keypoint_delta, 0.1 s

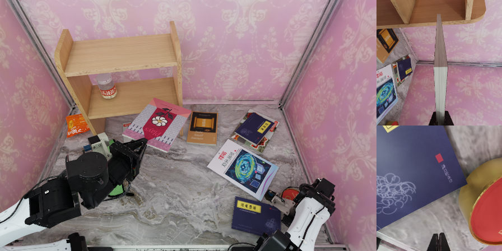R 371 825 237, 10 99 11, 66 -15 73, 0. L -121 495 342, 48 19 86, 14 -98 14, 8. Camera 877, 0 78 63, 100 0 0

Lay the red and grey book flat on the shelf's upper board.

R500511498486500481487504481 L491478503457509518459494519
